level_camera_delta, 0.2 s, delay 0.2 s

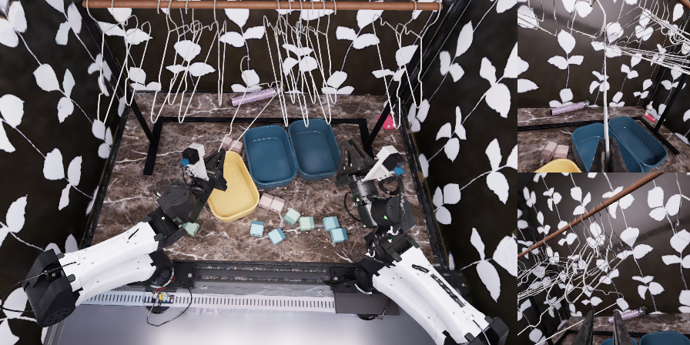R 213 587 405, -28 -33 90, 84 37 39, 18. L -101 669 436, 40 -7 91, 88 -25 -40, 4. Camera 961, 0 87 49, 100 0 0

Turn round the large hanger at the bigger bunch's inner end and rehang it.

R490458508509530459501 L503434487521461523496
